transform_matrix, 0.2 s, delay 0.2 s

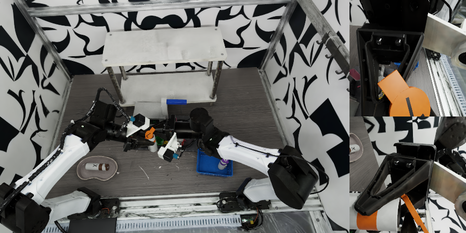R 211 49 282, 13 99 -7, 9 6 99, 0. L 186 51 251, -6 -90 -43, -100 3 8, 30. Camera -144 -34 933, 53 -1 -85, -5 -100 -2
right matrix: -0.988 0.088 0.125 0.211 0.131 0.056 0.990 0.049 0.080 0.995 -0.067 0.282; gripper: 0.000
left matrix: 0.057 -0.997 -0.058 0.186 -0.435 0.027 -0.900 0.051 0.899 0.077 -0.432 0.251; gripper: 0.030

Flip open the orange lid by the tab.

right matrix: -0.997 0.076 0.030 0.206 0.034 0.050 0.998 0.035 0.074 0.996 -0.053 0.291
left matrix: -0.004 -1.000 0.004 0.207 -0.422 -0.002 -0.907 0.044 0.907 -0.005 -0.422 0.254; gripper: 0.018
